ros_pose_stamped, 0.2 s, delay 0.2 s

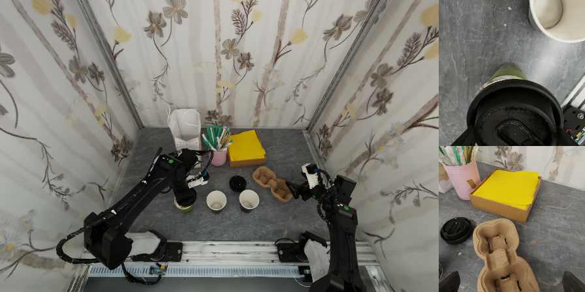R 253 -285 191, 78 45 -43, 50 -87 -1, 93. L 188 191 166, 4 -6 -100, -90 -44 -1, 71. Camera -128 56 883, 63 -1 -78, 0 -100 1
right_pose: {position: {x: 0.2532, y: -0.2850, z: 0.1907}, orientation: {x: -0.817, y: -0.215, z: -0.516, w: 0.141}}
right_gripper: {position: 0.0929}
left_pose: {position: {x: 0.1877, y: 0.1914, z: 0.1661}, orientation: {x: 0.847, y: -0.530, z: 0.033, w: 0.015}}
left_gripper: {position: 0.0708}

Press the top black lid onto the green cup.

right_pose: {position: {x: 0.2530, y: -0.2849, z: 0.1904}, orientation: {x: -0.817, y: -0.215, z: -0.515, w: 0.142}}
right_gripper: {position: 0.0934}
left_pose: {position: {x: 0.1876, y: 0.2013, z: 0.1614}, orientation: {x: 0.842, y: -0.538, z: 0.033, w: 0.021}}
left_gripper: {position: 0.0674}
